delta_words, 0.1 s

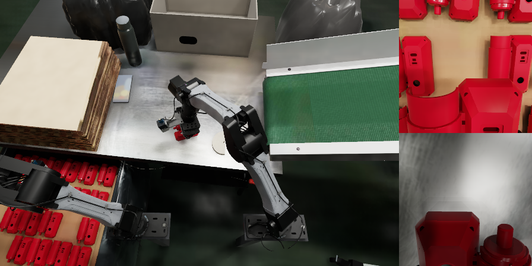R -51 848 467, -15 99 -6, -33 1 94, 69. L -561 888 209, 4 99 15, 99 -2 -12, 70. Camera 889, 1 88 47, 100 -1 0

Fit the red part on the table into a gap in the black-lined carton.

R close 13 L left 4 down 40 away 13 tipaway 0 close 14
